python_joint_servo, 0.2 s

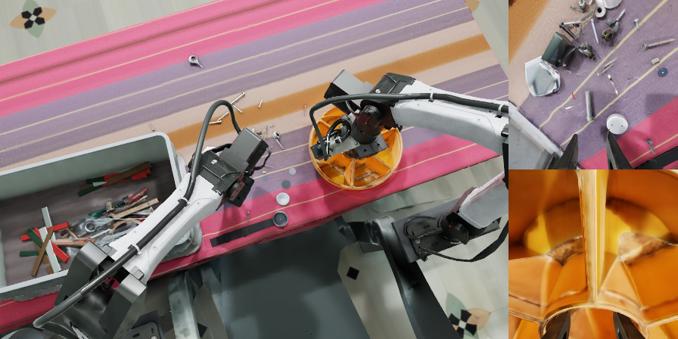R joints 29 98 60 -54 0 -63, 244 -253 42, -3 -1 -100, 100 5 -3, 38. L joints -56 119 89 -53 -8 -8, 258 53 53, 21 -3 -98, -72 -68 -13, 25. Camera 56 60 908, 24 -9 -97, -34 -94 0
right.servo_j([0.512, 1.718, 1.053, -0.943, 0.001, -1.106])
right.gripper.move(0.038)
left.servo_j([-0.981, 2.073, 1.560, -0.921, -0.147, -0.135])
left.gripper.move(0.025)

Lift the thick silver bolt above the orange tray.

right.servo_j([0.507, 1.707, 1.062, -0.948, 0.007, -1.105])
right.gripper.move(0.043)
left.servo_j([-0.979, 2.086, 1.538, -0.900, -0.175, -0.139])
left.gripper.move(0.024)
